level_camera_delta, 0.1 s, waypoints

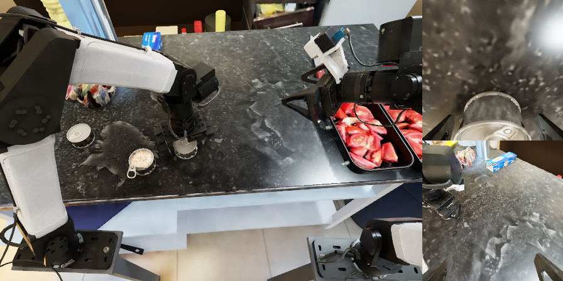R 185 365 382, -69 52 51, 60 2 80, 93. L -71 544 350, 1 100 -2, 93 0 36, 94. Camera 562, -1 83 56, 100 1 0

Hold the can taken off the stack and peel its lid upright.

R500500500500499501501 L500460500500501501495
